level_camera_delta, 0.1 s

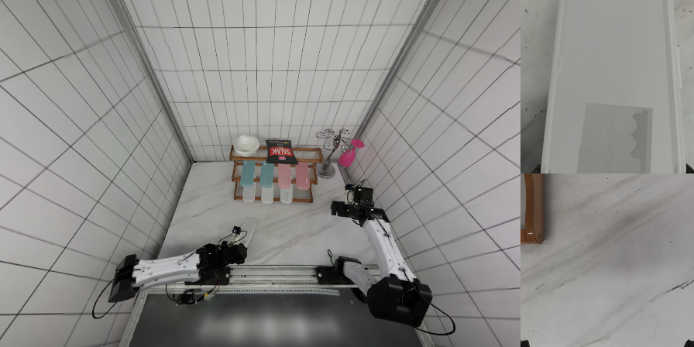R 406 726 393, 7 82 56, 99 0 -11, 91. L -109 837 238, 25 82 51, 94 -9 -32, 72. Camera 889, 0 76 65, 100 0 0

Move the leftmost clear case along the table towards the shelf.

R497501500500500500501 L528489502510489497478
